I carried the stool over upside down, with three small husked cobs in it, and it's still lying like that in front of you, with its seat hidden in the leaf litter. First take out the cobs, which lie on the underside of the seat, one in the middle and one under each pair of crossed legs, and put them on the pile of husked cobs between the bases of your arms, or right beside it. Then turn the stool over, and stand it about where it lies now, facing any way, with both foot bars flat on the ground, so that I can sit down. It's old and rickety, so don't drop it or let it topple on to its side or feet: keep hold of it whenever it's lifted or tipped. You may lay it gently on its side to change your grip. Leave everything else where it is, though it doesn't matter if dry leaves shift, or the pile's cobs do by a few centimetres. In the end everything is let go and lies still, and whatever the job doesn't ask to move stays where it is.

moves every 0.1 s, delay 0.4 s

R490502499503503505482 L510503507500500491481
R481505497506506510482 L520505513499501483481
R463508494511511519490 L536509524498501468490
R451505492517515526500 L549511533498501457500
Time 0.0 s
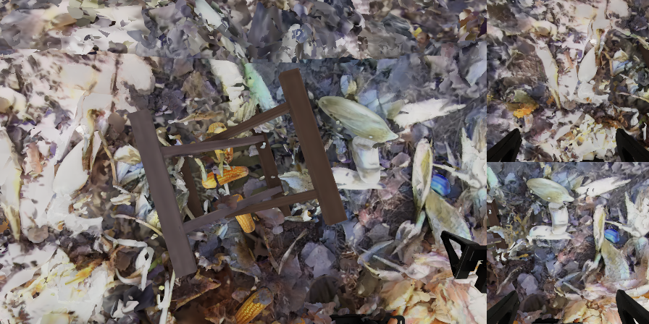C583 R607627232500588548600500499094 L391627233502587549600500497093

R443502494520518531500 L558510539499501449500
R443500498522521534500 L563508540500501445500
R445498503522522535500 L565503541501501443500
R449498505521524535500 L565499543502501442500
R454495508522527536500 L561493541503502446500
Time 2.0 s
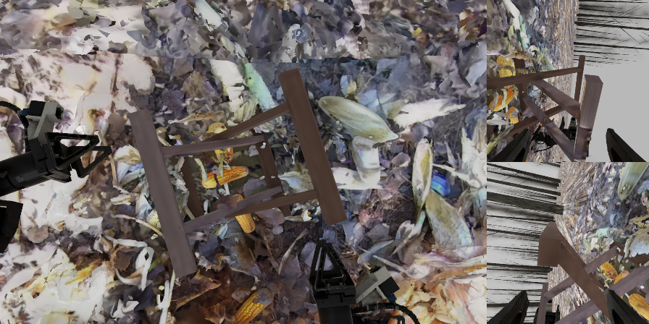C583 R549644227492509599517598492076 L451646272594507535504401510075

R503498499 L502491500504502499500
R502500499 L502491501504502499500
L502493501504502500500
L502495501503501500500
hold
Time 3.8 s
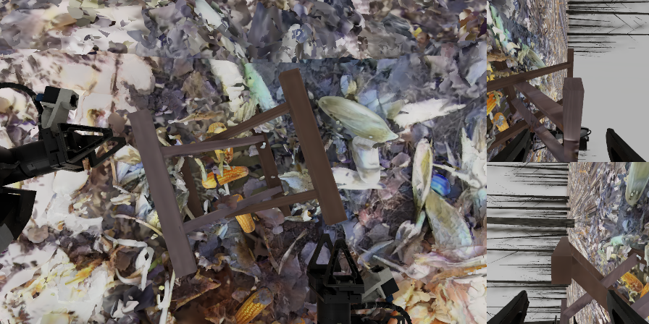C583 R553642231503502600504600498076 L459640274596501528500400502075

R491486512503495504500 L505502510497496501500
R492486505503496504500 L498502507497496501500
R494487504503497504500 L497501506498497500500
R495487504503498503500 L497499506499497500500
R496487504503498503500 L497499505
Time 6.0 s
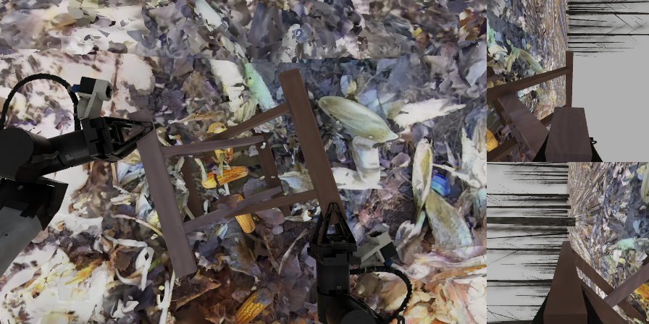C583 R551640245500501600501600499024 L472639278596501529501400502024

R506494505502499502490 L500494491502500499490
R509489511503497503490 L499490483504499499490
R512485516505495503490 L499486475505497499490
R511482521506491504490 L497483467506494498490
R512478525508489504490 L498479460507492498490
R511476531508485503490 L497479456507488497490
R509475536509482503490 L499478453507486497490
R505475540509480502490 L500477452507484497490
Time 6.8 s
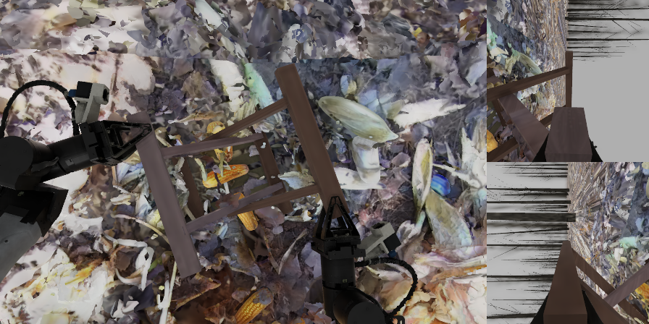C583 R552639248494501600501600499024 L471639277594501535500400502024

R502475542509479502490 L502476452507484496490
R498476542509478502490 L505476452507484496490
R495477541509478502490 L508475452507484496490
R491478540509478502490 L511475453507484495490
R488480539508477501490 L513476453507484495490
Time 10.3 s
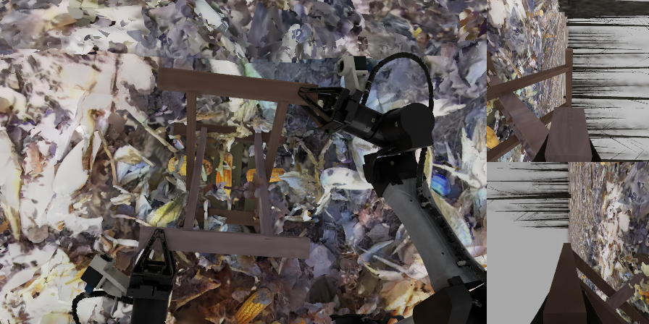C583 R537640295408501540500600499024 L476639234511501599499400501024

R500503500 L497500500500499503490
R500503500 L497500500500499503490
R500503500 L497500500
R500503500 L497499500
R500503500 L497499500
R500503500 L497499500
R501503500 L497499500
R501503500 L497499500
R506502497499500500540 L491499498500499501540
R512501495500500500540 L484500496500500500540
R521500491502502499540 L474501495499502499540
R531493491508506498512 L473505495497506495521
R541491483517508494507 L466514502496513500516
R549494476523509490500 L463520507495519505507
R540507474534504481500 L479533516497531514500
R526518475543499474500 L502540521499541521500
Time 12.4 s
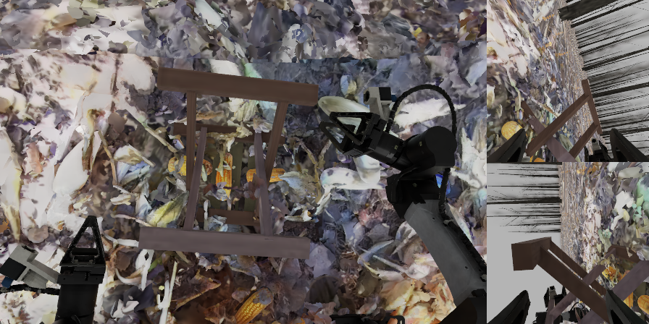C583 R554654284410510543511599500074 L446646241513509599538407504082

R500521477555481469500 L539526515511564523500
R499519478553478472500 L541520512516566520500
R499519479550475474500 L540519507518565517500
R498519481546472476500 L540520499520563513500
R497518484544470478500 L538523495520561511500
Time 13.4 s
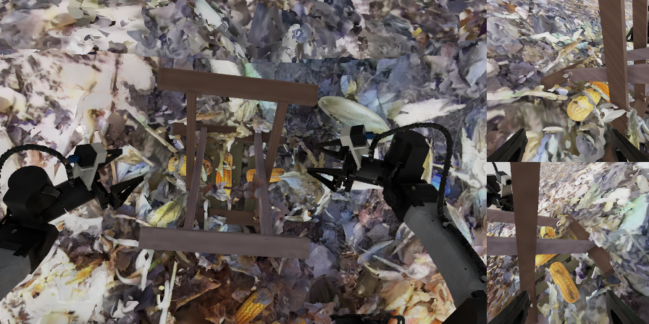C583 R554677269409534523538546580074 L456677266579541545558471424082

R497519478526470486500 L514518481500530496500
R500512481520478490500 L511512477493520493500
R502506487515485493500 L510505479489511490500
R503502494512490495500 L509500483487505488500
R502501498511492496500 L510497488486502487500
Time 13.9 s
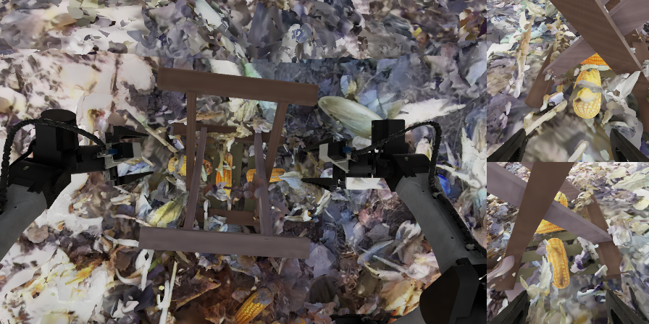C583 R552685265411545502511516598074 L462685271586550511510506401082

R502501499510494497500 L510496490486501487500
R501501499509494497500 L511496491486500487500
R501500500508495498500 L510495493487500487500
R500499500506496498500 L509494494488500489500
R500499500505497499500 L508491495490499490500
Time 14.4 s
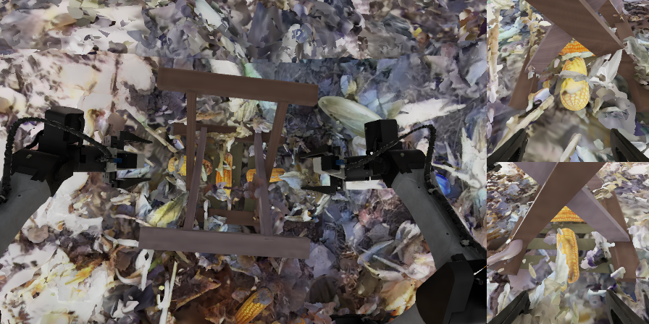C583 R552687261413549496500508600074 L462689268584553502496509401082

R500499500503498500500 L506490497492499492500
L505490498495499494500
L503493498496500496500
L501496498
L501499499
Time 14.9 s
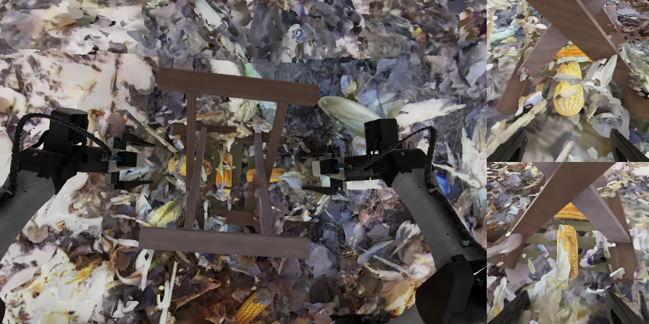C583 R552688261415552495496502600074 L464690266588548498496501400082

L500500500
hold
hold
R493508500 L507509500
R486516499 L515516500
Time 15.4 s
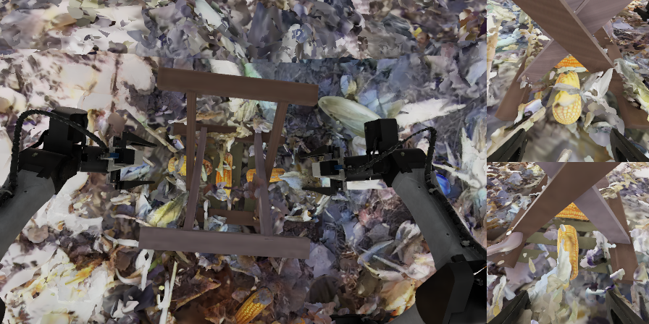C583 R552688261415552495495501600074 L465687266590543496497497400082

R476529499 L526527501
R470540497 L533537501501501501500
R471539499 L531538501
R476533502 L526533503501498502500
R481523505 L519523505502497503500
R484517505502503500500 L516516506503497502500
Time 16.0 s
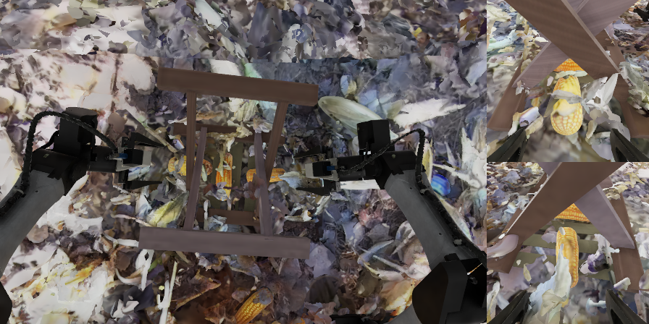C583 R547691260415552494494500600074 L470690265591542494495497400082

R489513503 L509512506503497502500
R494511502 L504511505502497502500
R499510501 L500509505502497503500
R501509500 L498508505502497503500
R502510499 L498509504502497503500
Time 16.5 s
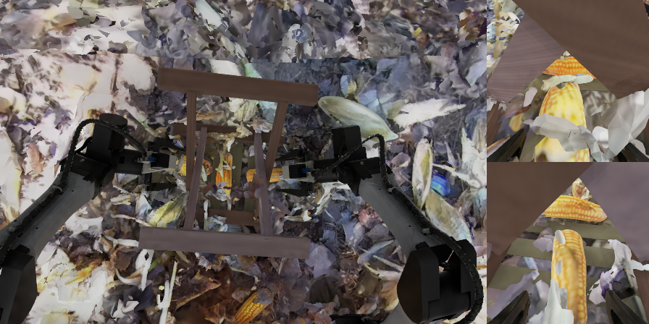C583 R538700260414551494493501600074 L481699264591542492493496400082

R502510498 L498508503502498503500
R502508498 L498508502501498502500
R501505499 L498507500
L499505499
L499503499
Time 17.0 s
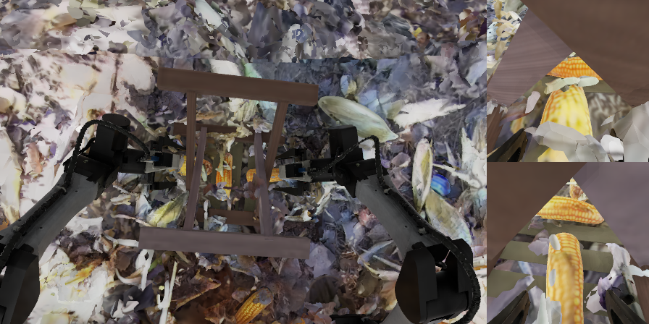C583 R537701261414551495494500600074 L481700265591542494495498400082

hold
hold
hold
R500500499500500500460 L500499500500500500460
R500500499500500500460 L500499500500500500460
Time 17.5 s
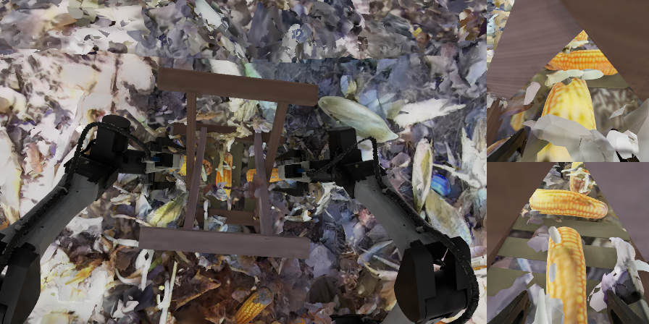C583 R537703260415552496495501600074 L481702266590544496496498400082

R500500500500500500460 L500499500500500500460
R500499501500500500466 L500499499499500500460
R500499500500499500467 L500499499499500500460
R500499500500499500467 L500499499499500500460
R500499501500500500467
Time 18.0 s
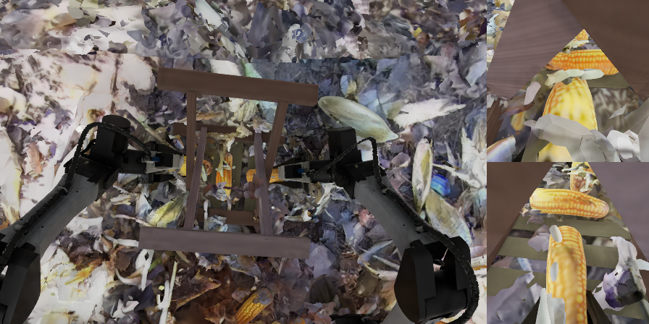C583 R537703260415552495495501600034 L481702266590544496496498400047

R507492501 L489490500
R515486501 L479481500
R527477499 L459470497
R537468498 L439459498
R543459488503499501490 L436453480503501499490
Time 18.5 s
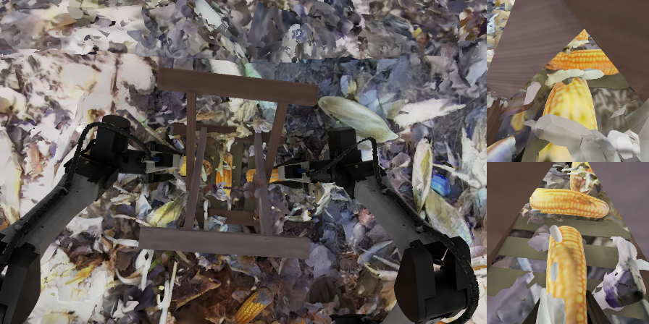C583 R537703260415552495495501600034 L481702266590544496496498400047

R544451477505498502490 L443448460504503496490
R529453458505497502490 L469453432504505495490
R515462441504496502490 L491460418505506494490
R501474431502496502490 L514469416505504494490
R493479432503496502490 L528472425507501494490
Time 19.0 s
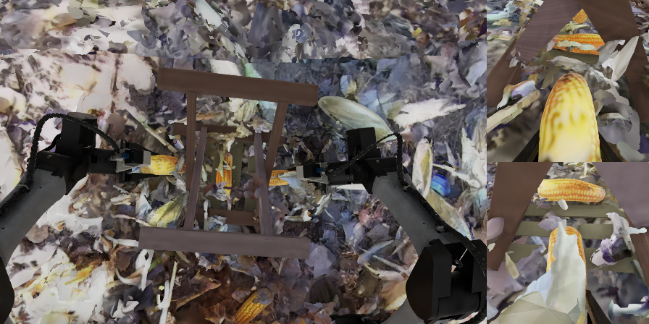C583 R549700258416553495498506600034 L462697264588548498501493400047

R487482437504496502490 L546475441509497494490
R484483441506496502490 L556477455509493495490
R479486445506495503490 L564479468509489495490
R476488447505495503490 L567478476508485494490
R472493450504495503490 L569477479508482493490
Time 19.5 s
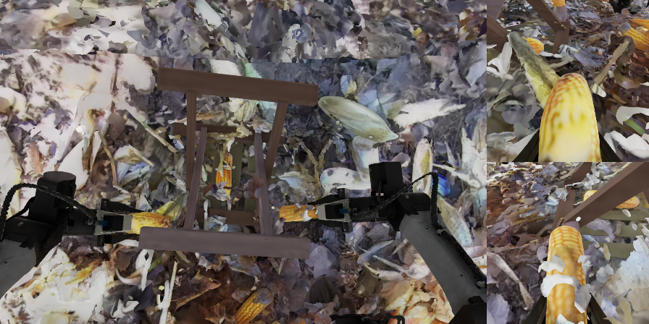C583 R555690234416553492495507600034 L459690228588548492497490401047

R471497452504495503490 L570474480508480492490
R476508461503497503490 L569474480509479491490
R482518471503499502490 L567479480508478491490
R489524486504501502490 L551498488506480491490
R492525495506502503490 L539509496505482490490
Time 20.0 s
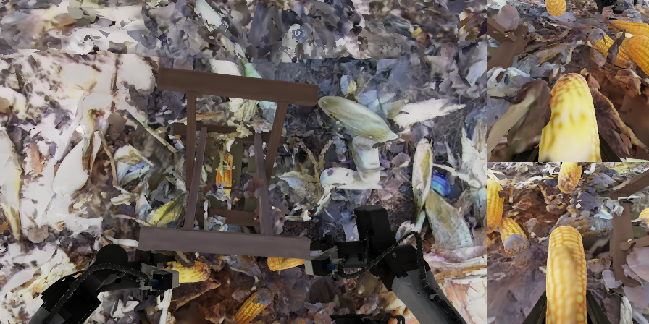C583 R546688208417553485485504599034 L483692202585552494498492400047

R494520504507502504490 L526507509506485488490
R495518506506502503490 L519501513506488486490
R497517502504501501490 L512500513506491489490
R499515500 L508503510504493492490
R498508501503500501490 L505500508503495495490
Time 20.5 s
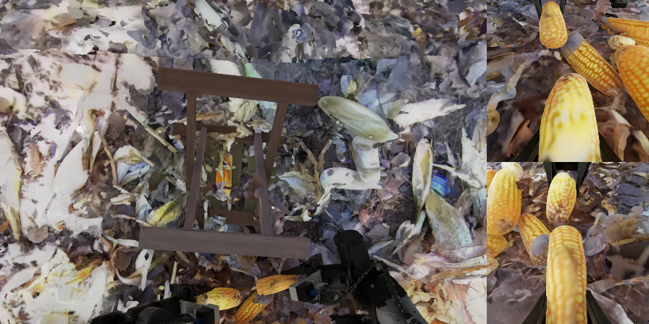C583 R541698195417553482482505598034 L500700185584554505508496400047

R497501502504499502490 L502499506503496497490
R497497503504499503490 L501498505502497498490
R497496502503499502490 L501498505502497499490
R498496502503499502490 L501498505502497499490
R498496502503500502490 L501498505502497499490
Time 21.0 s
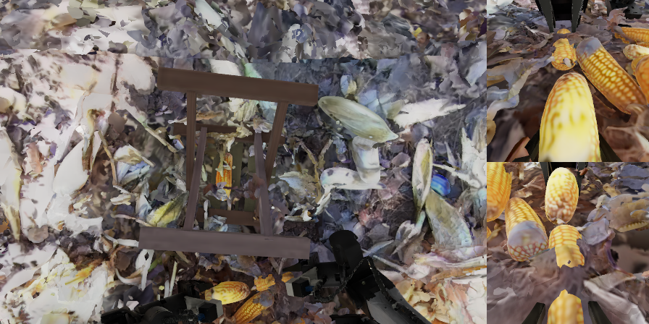C583 R541704195417553483483505598034 L504703187588546513515498401047

R498496502503500502490 L501498505502497499490
R498497501502500502490 L500498505502498499490
R499497500 L500498505
R499497500 L500499503
R499497500 L501498502
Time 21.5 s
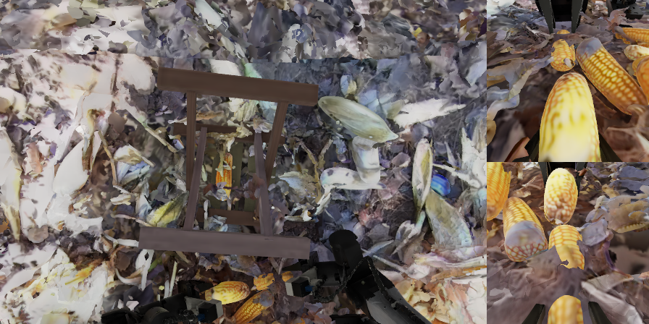C583 R541704196417553484483503599034 L504703188588545514516499401047

hold
hold
hold
hold
hold
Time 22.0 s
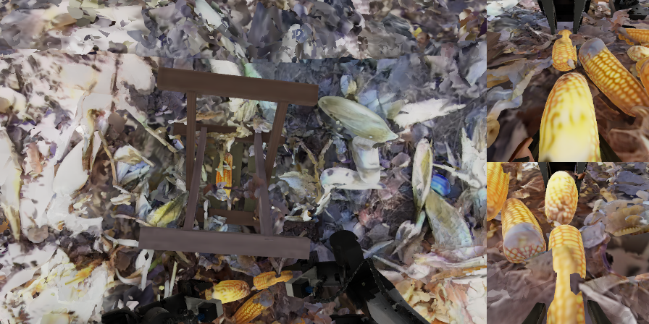C583 R541704196416553485483501599034 L504703188588545515518500402047

hold
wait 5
R500500499500499500524 L501499499499500499520
R500500499500499500524 L501499499499500500520
R500500500500500500522 L501499500499500500519
hold
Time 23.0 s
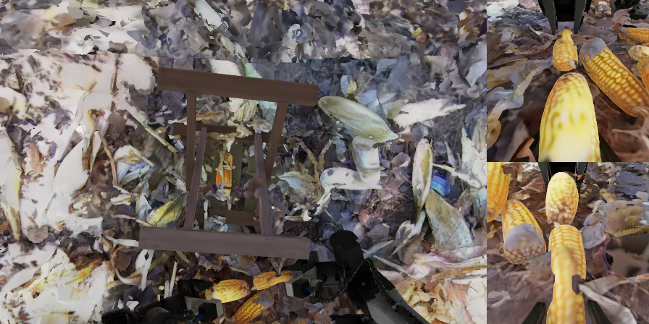C583 R541704196416552485483502599034 L504703188588545516518500402047

hold
hold
R505488501 L497488499
R508474502 L494477499
R514454512506501500500 L490459502500493499500
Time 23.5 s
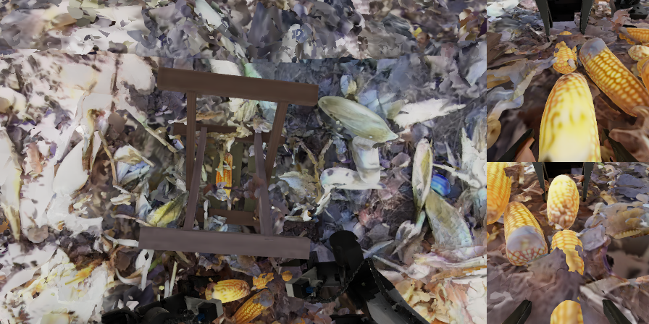C583 R541703196416551484483502599057 L504703188588545516518500402066

R519443521510502502500 L484451506499486500500
R523448538521504504500 L483470513497474504500
R524459548529506506500 L483493519495464508500
R521471556537505507500 L485515527494457511500
R517473564544505508500 L486518534494452510500
R511472570551501509500 L486514541496449507500
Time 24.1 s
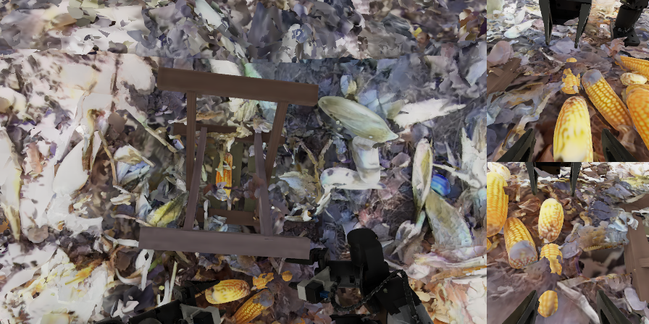C583 R544688203414550494486487598057 L504687190589539522524500403066

R507474572553499509500 L485513544497448506500
R503479567554496508500 L484513550498448506500
R500479563556494508500 L483513555499448506500
R498479560558491507500 L484514563500453506500
R496477559560490506500 L483515571501457506500
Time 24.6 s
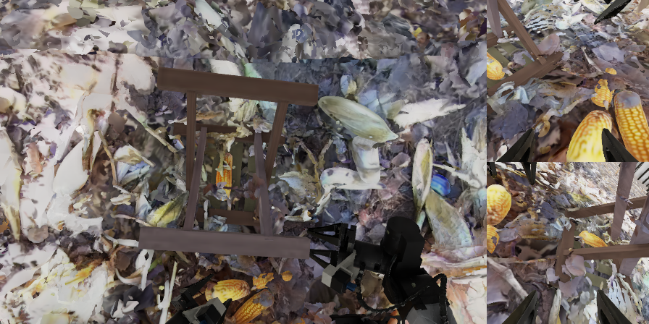C583 R552678224410539521497446584057 L504686197567547557566498425066

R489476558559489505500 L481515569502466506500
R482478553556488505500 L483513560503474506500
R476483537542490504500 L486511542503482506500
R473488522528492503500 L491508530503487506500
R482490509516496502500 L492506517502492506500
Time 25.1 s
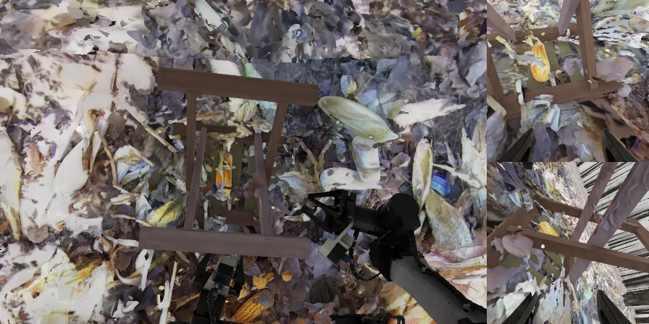C583 R551678246405515528498410544057 L507687220528550582595496470066

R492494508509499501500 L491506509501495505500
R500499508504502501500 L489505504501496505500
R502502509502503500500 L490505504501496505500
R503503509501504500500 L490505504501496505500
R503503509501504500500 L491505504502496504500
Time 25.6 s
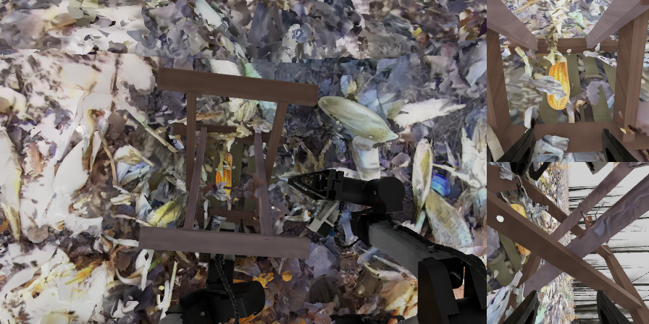C583 R542674256401502517499400505057 L506689234512549587599498488066

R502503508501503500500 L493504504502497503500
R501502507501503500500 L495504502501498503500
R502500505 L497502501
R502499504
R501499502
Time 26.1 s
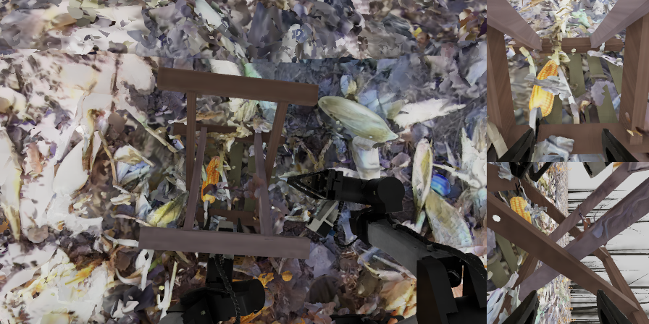C583 R542674256401501516499400503057 L505690234509548587599501490066

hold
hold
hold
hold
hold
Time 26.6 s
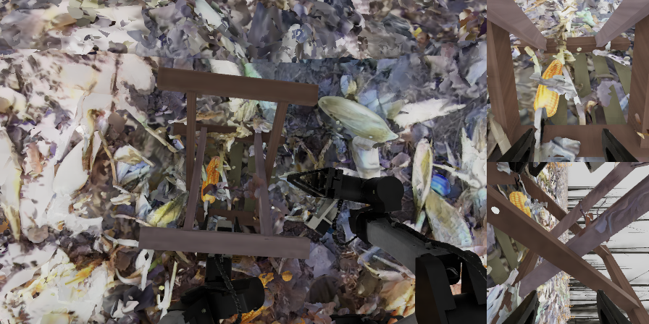C583 R542674258402501518499400502057 L503691235506548588600503491066

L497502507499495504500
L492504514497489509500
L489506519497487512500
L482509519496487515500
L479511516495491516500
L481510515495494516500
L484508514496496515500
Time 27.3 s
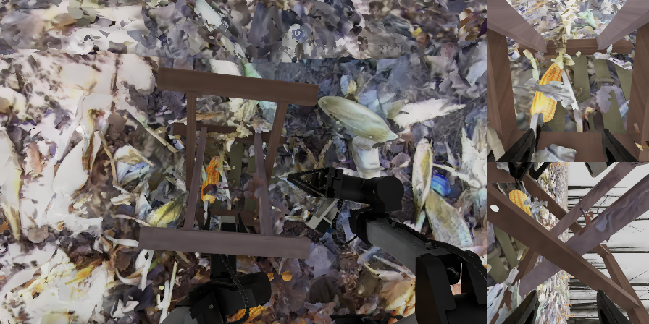C583 R542674258402501519499400502057 L505690238501549587600505497066

L488506515496497513500
L490506516496498513500
L490506516496499513500
L490508515495499512500
L491509514494499511500
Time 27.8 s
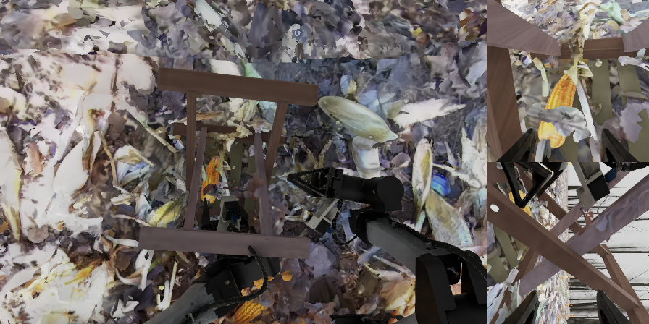C583 R542674258402501519499400502057 L502693247484551585598518507066

L492512509493499506500
L493515504492499501500
L494519499491500497500
L497521497490500494500
L498523496490499492500
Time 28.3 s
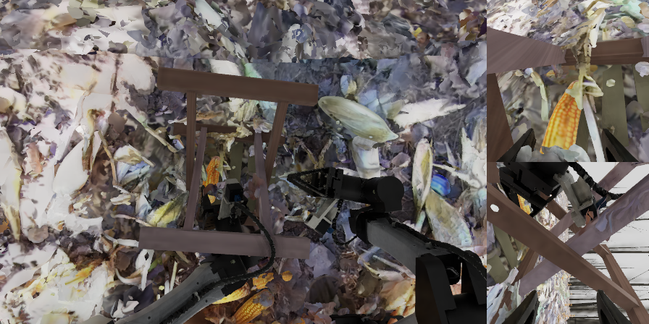C583 R542674258402501519499400502057 L500694254476552582596527511066

L498523496490499491500
L499518496492500493500
L499514495494500496500
L500508495496501497500
L500506495497501498500
